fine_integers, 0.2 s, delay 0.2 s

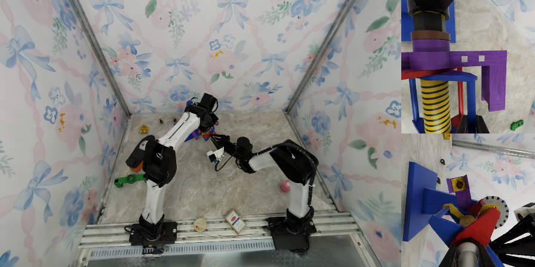R 410 19 149, 68 73 -5, -7 13 99, 21. L 463 30 197, 49 -30 -82, 41 -75 52, 8. Camera -123 113 859, 62 -3 -78, -5 -100 1
40990,1903,14911,5810,18379,16557,2117,46268,2999,19696,25209,7522,5520,766

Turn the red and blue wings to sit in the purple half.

40662,2303,14894,5624,18645,16663,0,49063,816,19618,24090,7523,6263,284
